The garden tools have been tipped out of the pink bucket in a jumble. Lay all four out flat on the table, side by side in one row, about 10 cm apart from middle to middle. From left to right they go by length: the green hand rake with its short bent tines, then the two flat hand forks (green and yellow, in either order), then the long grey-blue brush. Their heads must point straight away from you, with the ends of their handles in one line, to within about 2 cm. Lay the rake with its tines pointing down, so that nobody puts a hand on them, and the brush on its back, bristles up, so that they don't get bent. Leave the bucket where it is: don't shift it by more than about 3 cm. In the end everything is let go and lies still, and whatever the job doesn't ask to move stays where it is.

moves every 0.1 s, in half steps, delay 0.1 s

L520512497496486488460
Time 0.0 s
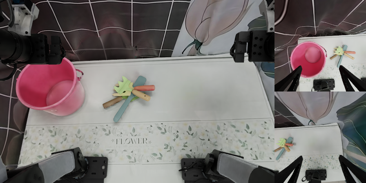C566 R569602324501588548600500499095 L433601322503587549600498498095

L539524496489472476460
L571544492481456461462
L590552488474444455482
L610564484467438455491
L617568483462432456500
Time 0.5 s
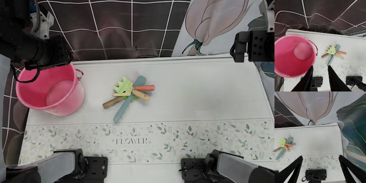C566 R569602324501588548600500499095 L448610321513591539597480516039

L621576485457430462500
L619580486452428468500
L621580485449428478500
L620580481449428485500
L618580478451430494500
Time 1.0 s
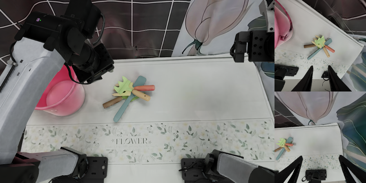C566 R569602324501588548600500499095 L473624317519596518583474549039

L615580474450432502500
L602572477456442508500
L591558482464450512500
L568534487477464509500
L547520490484476509500
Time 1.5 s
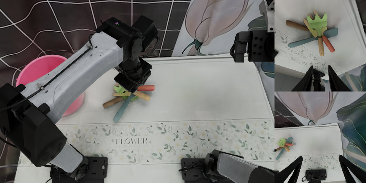C566 R569602324501588548600500499095 L496640314514599497566493575039

L521508492489484506500
L504502492492488506500
L496500491492492506500
L494498492494494505500
L493498490494496505500
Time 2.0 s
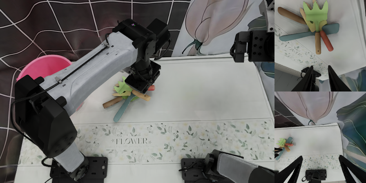C566 R569602324501588548600500499095 L502641314513599495560496580039

L493500490492496506500
L493500490492498506500
L493502490494498505500
L493502490
L494500492
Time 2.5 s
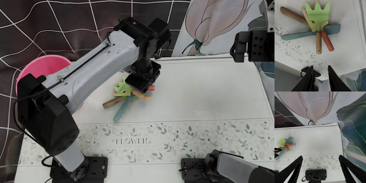C566 R569602324501588548600500499095 L501641313511599493559499581038

L496500495
hold
hold
hold
L507522510504502495500
L517542520508502491500
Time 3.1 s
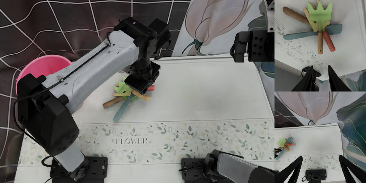C566 R569602324501588548600500499095 L501642313511599492559500581038

L514572519507502490500
L514588519508502491500
L510582513505502494500
L507570512504502495500
L507548512504502495500
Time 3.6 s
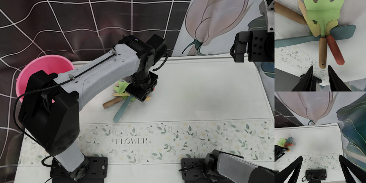C566 R569602324501588548600500499095 L500656311510599491559501581038

L503536508503502498500
L503520508
L504512509
L504510509
L503508508
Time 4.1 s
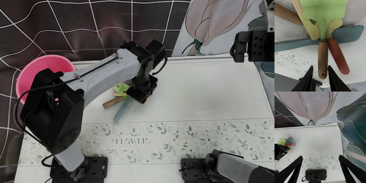C566 R569602324501588548600500499095 L500660311511599491559500581038

L502508506
L502508506
L501508504
L500508503
L498504501
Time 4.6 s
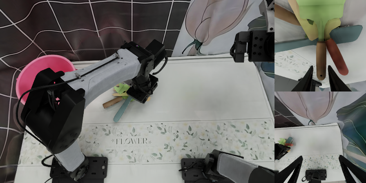C566 R569602324501588548600500499095 L501661312512599492559499581038

hold
hold
hold
L498500501500500500462
L498500501500500500462
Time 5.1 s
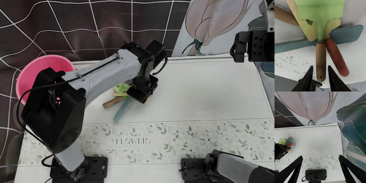C566 R569602324501588548600500499095 L501661312512599492560499580030

L500500500500500500480
L500500500498500501480
L500500500500500500480
L495488494497500502490
L489478488494500505490
L485452483492500506490
L485426483492500506490
L494406492
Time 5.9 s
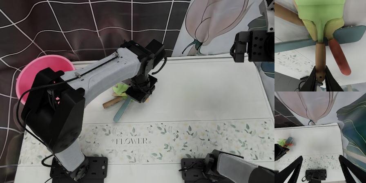C566 R569602324501588548600500499095 L500659311510599489560503580021

L498396497500500500490
L500410500503500498490
L501426502505500496490
L498450497
L496464495
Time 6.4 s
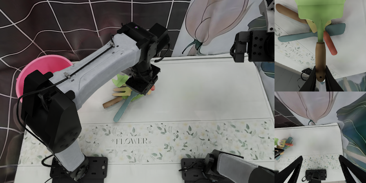C566 R569602324501588548600500499095 L501646313511599490560501580021

L495474494
L496474495
L498474497
L499474498
L500476500505500496490
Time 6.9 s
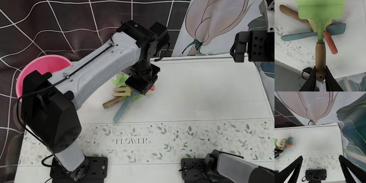C566 R569602324501588548600500499095 L501645312510599489560503580021

L501478502505500496490
L500486500
L500494500
hold
hold
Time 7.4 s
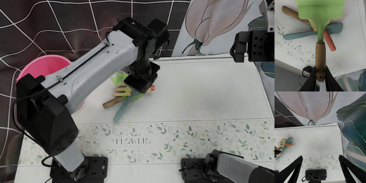C566 R569602324501588548600500499095 L501641312512599491560500580021

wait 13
R482512493493500518460 L521486502501496482490
R467522485486498535460 L540470503503492460490
R449536478477502559473 L558440504506490434490
R439546475469506575493 L567412500507490415490
R434554472464510589500 L577388500509494401490
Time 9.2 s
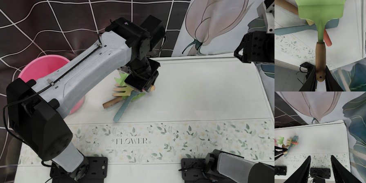C566 R566605323488589543599514498051 L505637313529595493556489582021

R430556472463514595500 L586378501512500394490
R433552473462520597500 L598378502515510389490
R435546476464524599500 L611378502520518386490
R437542479463532602500 L614416496526532387490
R441538481460536601500 L607446490534542388490
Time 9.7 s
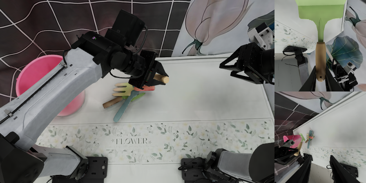C566 R559619319446580527577559476049 L517622312578563499538455581021

R445536486460540601500 L583498481528544407490
R450532492464546599500 L563526478525544422490
R455534493465550598500 L547544480516538444490
R463534497465554593500 L532554479507530462490
R469530498469550583500 L523514483510522473490
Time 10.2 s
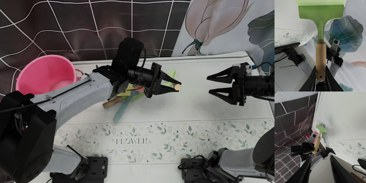C566 R550633313416547527524577441049 L528634310595530487529441576021

R474528499471546571500 L517478485515516477490
R479516495476536552500 L512466486515512479490
R484508495480526540500 L508474487511510484490
R493496500487518527500 L507482485508510487490
R498488504494512519500 L505486484506510491490
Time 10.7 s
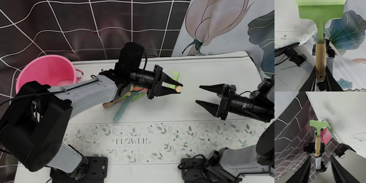C566 R544641309411524539486567427049 L530635310596523484527437573021

R501486504496510515500 L505490486504508492490
R500488503495508514500 L504492492504506495490
R498488501494508512500 L500496497
R498488501494506512500
R500490500494506509500
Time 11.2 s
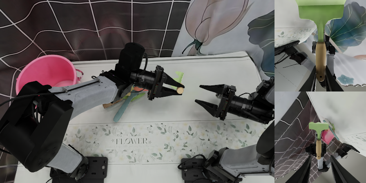C566 R544641310411520542481566427049 L530633308596519480528435570021

R500492500496504508500
R499494498496502505500 L500504503
R498496497 L500504503
R498498497 L500504503
hold
